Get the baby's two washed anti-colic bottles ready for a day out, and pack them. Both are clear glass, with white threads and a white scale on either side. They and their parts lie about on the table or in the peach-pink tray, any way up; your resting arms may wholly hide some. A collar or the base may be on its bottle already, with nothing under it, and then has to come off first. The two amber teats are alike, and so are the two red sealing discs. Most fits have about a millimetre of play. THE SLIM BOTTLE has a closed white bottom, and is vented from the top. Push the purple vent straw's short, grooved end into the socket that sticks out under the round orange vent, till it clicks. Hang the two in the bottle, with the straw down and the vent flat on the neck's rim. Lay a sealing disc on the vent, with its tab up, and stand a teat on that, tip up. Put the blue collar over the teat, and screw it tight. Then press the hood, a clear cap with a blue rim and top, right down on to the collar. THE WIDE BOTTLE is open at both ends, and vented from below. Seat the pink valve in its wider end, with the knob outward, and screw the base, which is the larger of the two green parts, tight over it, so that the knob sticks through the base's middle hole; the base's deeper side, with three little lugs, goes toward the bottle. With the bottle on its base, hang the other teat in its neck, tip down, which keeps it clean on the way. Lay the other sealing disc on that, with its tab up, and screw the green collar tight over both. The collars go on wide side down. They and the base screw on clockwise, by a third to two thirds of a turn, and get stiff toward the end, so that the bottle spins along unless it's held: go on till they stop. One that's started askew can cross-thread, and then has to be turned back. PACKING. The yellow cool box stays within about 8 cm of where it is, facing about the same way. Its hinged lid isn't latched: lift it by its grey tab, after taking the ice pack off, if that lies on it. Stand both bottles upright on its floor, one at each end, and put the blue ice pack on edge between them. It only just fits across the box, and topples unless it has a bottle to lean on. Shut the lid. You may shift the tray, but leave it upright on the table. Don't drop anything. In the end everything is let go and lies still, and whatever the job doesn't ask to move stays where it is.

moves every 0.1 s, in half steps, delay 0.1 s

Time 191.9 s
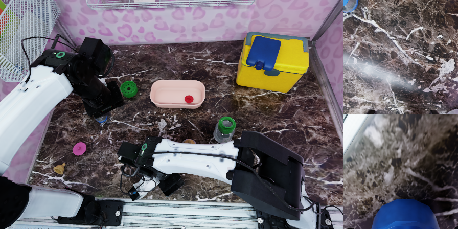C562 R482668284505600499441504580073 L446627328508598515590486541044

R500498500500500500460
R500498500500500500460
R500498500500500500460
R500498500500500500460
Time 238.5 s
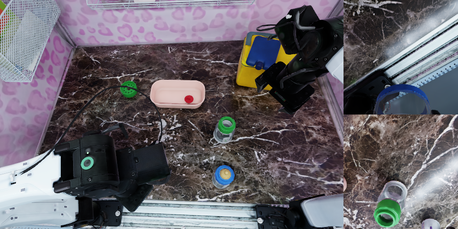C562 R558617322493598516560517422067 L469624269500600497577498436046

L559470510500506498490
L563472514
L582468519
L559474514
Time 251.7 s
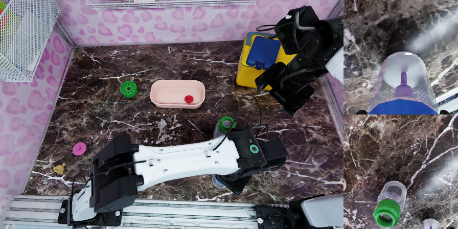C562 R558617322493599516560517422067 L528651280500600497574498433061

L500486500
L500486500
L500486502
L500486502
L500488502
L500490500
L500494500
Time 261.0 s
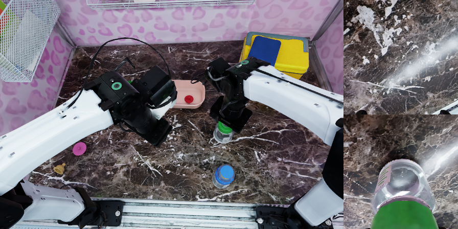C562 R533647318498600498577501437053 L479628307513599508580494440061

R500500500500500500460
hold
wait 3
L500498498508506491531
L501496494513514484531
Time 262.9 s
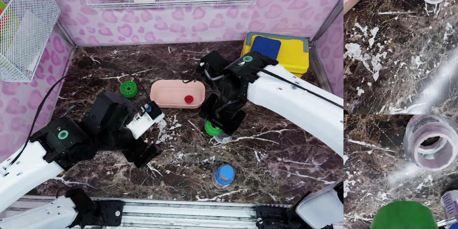C562 R521633310480598499579515441053 L475627302550583524557490418091

R437428465504498535490 L522474500521520471500
R427420460506496539490 L518476499523520469500
R438426470506496535490 L518474499520518475500
R439428476506496535490 L520470499523518473500
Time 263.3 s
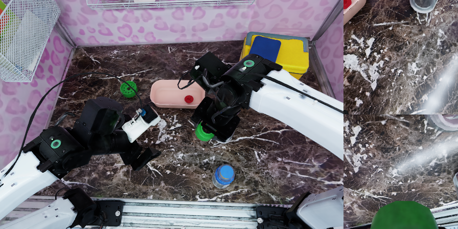C562 R513628304470595498578523442053 L474627301559577525550490414091

R442432481507498534490 L521470497523520471500
R443434479507496534490 L515474496523520471500
R450434482509496532490 L517472497521518473500
R456436487509498530490 L519470497525522472500
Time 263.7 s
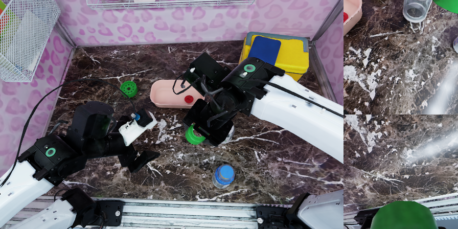C562 R507624301461592498576531443053 L474626300567570526544491411091

R461440488508498526490 L519470493525522470500
R463444490508498524490 L515470492527522468500
R473448494507498521490 L517468495523520473500
R478452498507498519490 L517464493527524470500
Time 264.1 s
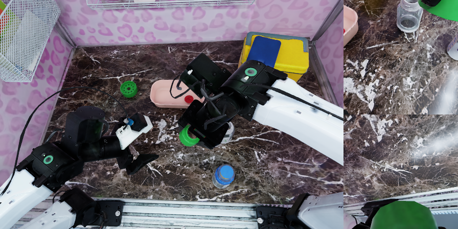C562 R503621299456590498575535443053 L474626299575561526538494408091

R484454499507498517490 L518464491530528464500
R484454499507496517490 L514466486535530461500
R486456500507496517490 L515460484537532459500
R486456500510496516490 L517456482537532461500
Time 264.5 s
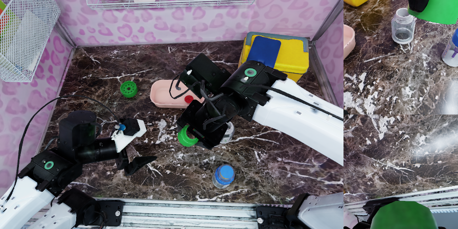C562 R502620299455589498574536443053 L473626299584549525530497405091

R488462500508498513490 L517456482534530465500
R492476501505498509490 L515458484529526472500
R494492499 L512460486526522478500
R498504500 L512466490521516483500
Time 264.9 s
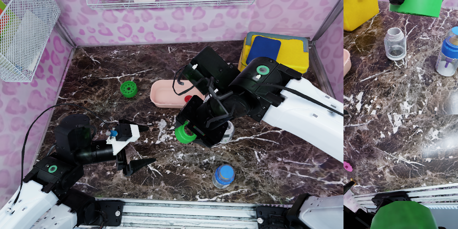C562 R501615299449586501572543445053 L474624298591535521521503402091

R500504500 L510474489516512486500
R500506500 L508480491514510490500
R500506500 L505482493511508492500
R500506500 L505484493511506494500
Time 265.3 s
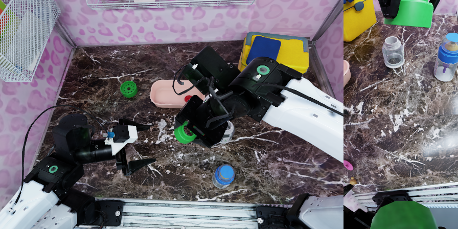C562 R500615299448586501572543445053 L475623297593531518517506402091

R500506500 L503488494509504493500
R500506500 L503492496507502497500
R500504500 L502496498
R500504500
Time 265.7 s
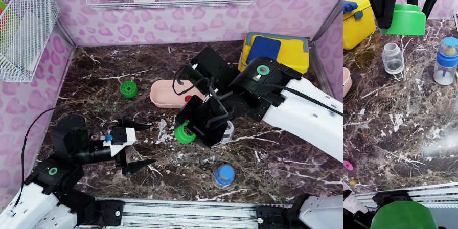C562 R500615299448586501572543445053 L475621296594528518516510402091

R500504500
R500504500
R500504502
R500504502
R502504502
hold
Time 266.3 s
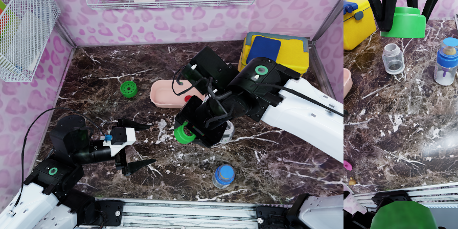C562 R500615299449586500572543445053 L475621296594527518516511402091

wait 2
L522504502498500500500
L543510499
L556510503498496498500
L550516514496490497500
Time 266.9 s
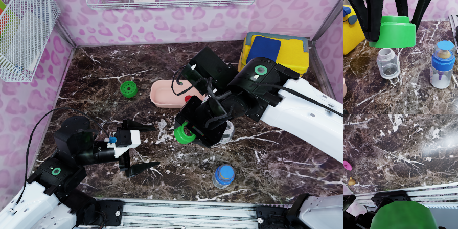C562 R500615299449586500572543446053 L480621294595527514511512401091

L531512523498484498500
L522506526500484498500
L520506526500486498500
L523506520500490498500
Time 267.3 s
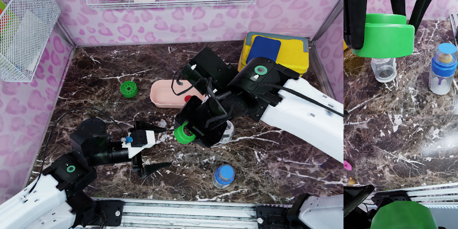C562 R500615299449586500572543446053 L486623295595528515513509401091

L521506518500492498500
L516502517501492496500
L514498516501492496500
L514500514501494496500
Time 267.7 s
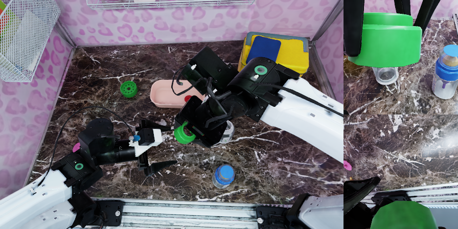C562 R500615299449586500572543446053 L489625296594529516514509401091

L516502513500494498500
L514500512500494498500
L514498512501494496500
L508494511503494496500
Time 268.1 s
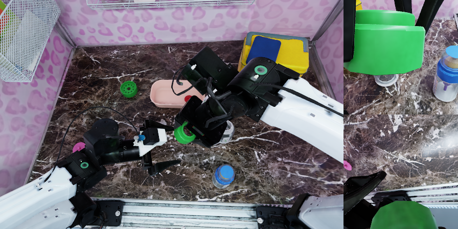C562 R500615299449586500572543446053 L491626297594529516514509401091

L506492511503494496500
L503492509501494496500
L501494508
L501494508
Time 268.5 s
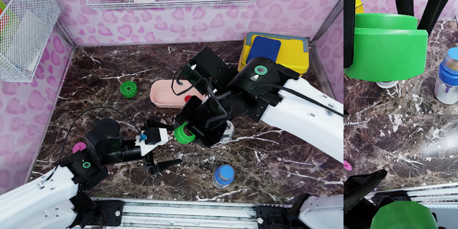C562 R500615299449586500572543446053 L492626297594529517515509402091

L501496508
L501498506
L501500504
hold
